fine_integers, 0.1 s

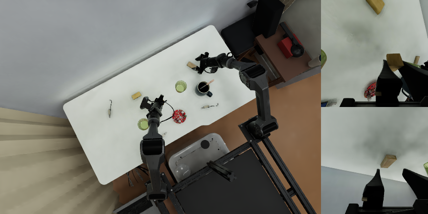R 508 -264 53, 44 37 -82, -64 77 0, 62. L 407 72 78, 36 -30 -88, 51 -73 46, 29. Camera 225 162 1258, 13 -7 -99, -50 -87 0
50812,-26444,5255,-8611,24003,2757,6220,40679,7177,7765,25686,8424,3507,2894

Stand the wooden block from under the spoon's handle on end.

50810,-26465,5261,-8604,24009,2750,6216,39961,5310,8239,26268,6011,5473,0
